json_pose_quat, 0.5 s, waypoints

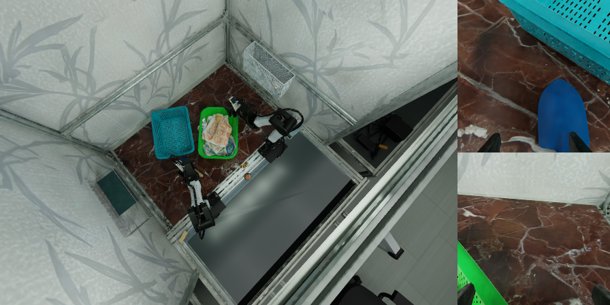R 388 -278 132, 95 -6 -32, -3 -100 9, 92. L 292 254 74, 67 12 -73, 15 -99 -2, 54. Camera -67 167 1302, 17 -16 -97, -68 -73 0
{"right": {"position": [0.388, -0.278, 0.132], "rotation": [0.046, 0.812, 0.015, 0.582], "gripper": 0.092}, "left": {"position": [0.292, 0.254, 0.074], "rotation": [0.039, -0.928, -0.068, -0.364], "gripper": 0.054}}

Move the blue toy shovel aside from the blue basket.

{"left": {"position": [0.227, 0.212, 0.076], "rotation": [0.018, -0.975, -0.067, -0.210], "gripper": 0.050}}
